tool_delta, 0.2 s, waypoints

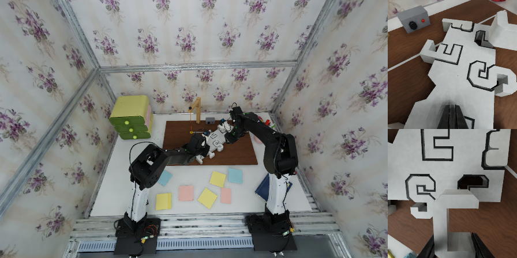R 202 779 560, -17 97 18, 76 1 65, 38. L 62 812 550, 48 57 67, 81 0 -58, 7. Camera 866, -1 77 64, 100 2 0

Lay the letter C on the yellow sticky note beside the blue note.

R471455501498501501493 L500500500500500500499
